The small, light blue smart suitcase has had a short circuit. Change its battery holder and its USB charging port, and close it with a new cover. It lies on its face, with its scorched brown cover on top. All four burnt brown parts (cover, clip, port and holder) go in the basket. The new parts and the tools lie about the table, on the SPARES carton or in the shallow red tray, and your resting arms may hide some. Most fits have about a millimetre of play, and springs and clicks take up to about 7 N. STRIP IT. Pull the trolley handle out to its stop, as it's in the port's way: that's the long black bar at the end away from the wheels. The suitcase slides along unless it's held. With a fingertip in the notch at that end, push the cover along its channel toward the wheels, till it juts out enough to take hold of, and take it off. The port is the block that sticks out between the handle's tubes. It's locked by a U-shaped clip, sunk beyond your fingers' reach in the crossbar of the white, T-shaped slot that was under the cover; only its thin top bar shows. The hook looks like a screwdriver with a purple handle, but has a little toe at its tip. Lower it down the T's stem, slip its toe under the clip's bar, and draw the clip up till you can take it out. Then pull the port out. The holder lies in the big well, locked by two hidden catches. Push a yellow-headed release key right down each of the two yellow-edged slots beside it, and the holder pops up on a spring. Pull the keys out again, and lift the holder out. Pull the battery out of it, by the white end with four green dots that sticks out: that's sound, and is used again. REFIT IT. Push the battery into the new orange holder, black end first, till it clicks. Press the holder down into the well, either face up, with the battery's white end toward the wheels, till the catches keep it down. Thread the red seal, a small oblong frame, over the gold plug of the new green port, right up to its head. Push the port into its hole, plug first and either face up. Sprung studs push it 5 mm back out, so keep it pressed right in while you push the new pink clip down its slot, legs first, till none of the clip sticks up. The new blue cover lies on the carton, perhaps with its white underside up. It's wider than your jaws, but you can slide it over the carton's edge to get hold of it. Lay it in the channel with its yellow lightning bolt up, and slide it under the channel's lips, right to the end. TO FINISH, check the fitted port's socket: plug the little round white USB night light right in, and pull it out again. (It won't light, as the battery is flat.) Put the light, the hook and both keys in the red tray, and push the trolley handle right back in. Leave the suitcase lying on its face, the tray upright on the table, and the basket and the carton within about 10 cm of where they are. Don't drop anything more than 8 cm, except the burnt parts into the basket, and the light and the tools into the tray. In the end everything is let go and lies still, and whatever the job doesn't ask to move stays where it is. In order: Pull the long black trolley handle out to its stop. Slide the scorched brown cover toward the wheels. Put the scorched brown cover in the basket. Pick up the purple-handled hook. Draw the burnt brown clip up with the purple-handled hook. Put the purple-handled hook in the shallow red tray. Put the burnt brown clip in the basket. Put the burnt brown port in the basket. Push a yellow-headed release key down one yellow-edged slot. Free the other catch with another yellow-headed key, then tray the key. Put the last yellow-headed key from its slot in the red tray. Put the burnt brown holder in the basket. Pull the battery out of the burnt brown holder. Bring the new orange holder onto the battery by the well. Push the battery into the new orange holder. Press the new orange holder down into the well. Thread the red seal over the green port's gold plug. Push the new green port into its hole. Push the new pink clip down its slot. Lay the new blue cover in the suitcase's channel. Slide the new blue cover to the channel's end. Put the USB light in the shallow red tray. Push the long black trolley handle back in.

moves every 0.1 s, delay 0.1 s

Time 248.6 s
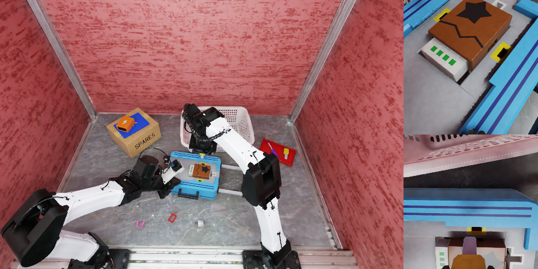C550 R504675377498597523599506484023 L479694353567564538549500413000

R525458511530501507490 L499479499
R530466520533501507490 L500472499
R535475528531501505490 L504472504502503501540
R539477534530502503490 L508473510503507502540
R535476534528502502490 L510477512504509503540
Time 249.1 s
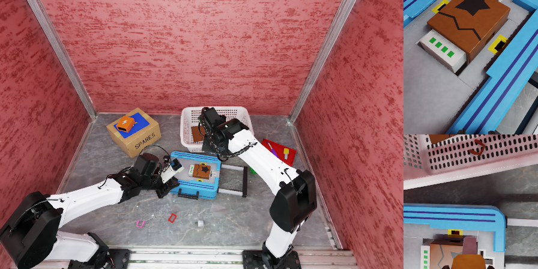C550 R517668378493587548598515486023 L479691352564569535549499413039

R535477531525501500490 L511483512502512505540
R536477529523500498490 L511488510501513506533
R540477528522500497490 L511487511501515506514
R531479522519500498490 L508487509502512504500
R531479520518500497490 L508487509502512504500
